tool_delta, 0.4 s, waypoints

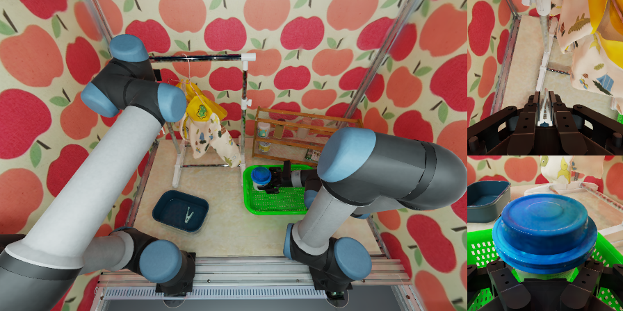R 121 789 505, -87 43 23, 25 0 97, 74. L -285 446 558, -12 95 27, 97 5 25, 11. Camera 893, -1 76 65, 100 2 0

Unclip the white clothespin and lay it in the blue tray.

R460498521500501500460 L384487626496469514489
